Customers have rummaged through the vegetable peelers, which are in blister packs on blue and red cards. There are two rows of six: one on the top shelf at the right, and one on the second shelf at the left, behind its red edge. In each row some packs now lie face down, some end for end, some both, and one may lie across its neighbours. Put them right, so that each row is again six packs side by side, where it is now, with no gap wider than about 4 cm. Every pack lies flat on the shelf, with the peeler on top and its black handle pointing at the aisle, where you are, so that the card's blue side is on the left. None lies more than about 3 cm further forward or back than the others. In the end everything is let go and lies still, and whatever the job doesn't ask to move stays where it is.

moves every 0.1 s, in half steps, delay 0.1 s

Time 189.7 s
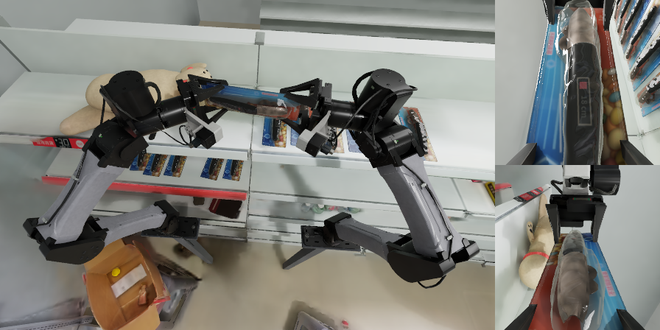C560 R518586341403501522500400501061 L489587347591500542501600497061

R500500504
R500500504
R500502504
R500502504
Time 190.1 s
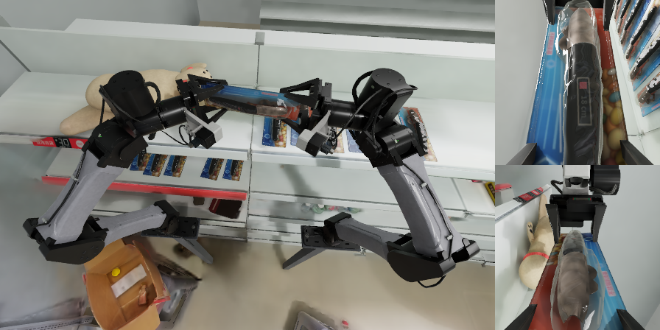C560 R518586341403501522500400502061 L489587347591500542501600496061

R500502504
R500502504
R500502504
R500502504
R500502504
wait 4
R500502502500502500518
R500502502500502500518
R500502502500502500516
R497500490
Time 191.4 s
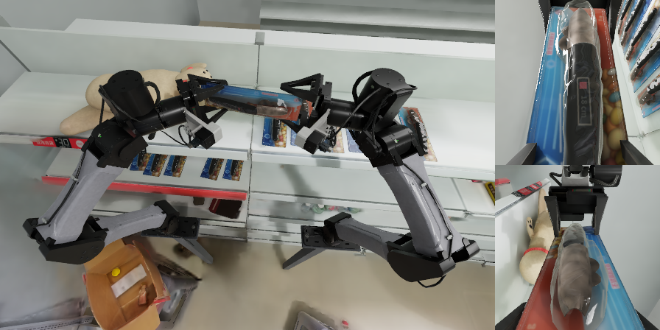C560 R518586343404501526500400503077 L489586347591500541501600497061

R497500486504492500500 L498502504
R497500484504492500500 L498502504
R523500479504492500514 L500502504
R551500475504492500514 L500502504
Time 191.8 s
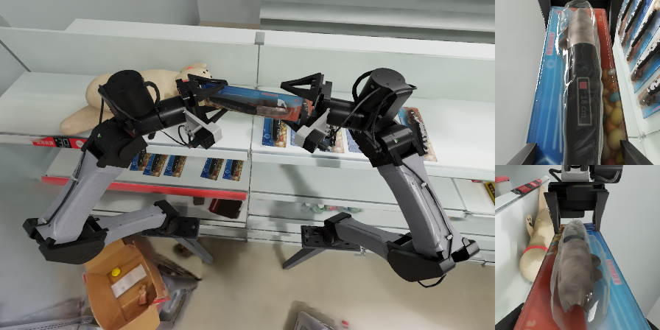C560 R518586343404501527500400504084 L489586347591500541501600497061

R574500467504492500508 L499514492486498495490
R579504455502488498500 L497524478469500490490
R545510451498484498500 L502538474453502485490
R515514457496480498500 L502546474445500483490
